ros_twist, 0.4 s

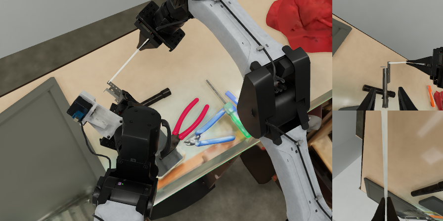R 539 -160 102, 22 51 -83, -84 -34 -43, 5. L 420 -48 149, 86 -19 -47, 15 -79 59, 34. Camera 153 1 775, 31 -18 -94, -51 -86 0

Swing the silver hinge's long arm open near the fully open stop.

right_twist: {linear: {x: 0.000, y: 0.000, z: 0.000}, angular: {x: 0.00, y: 0.00, z: 0.00}}
right_gripper: {position: 0.000}
left_twist: {linear: {x: -0.001, y: 0.000, z: 0.001}, angular: {x: 0.00, y: 0.00, z: 0.00}}
left_gripper: {position: 0.034}
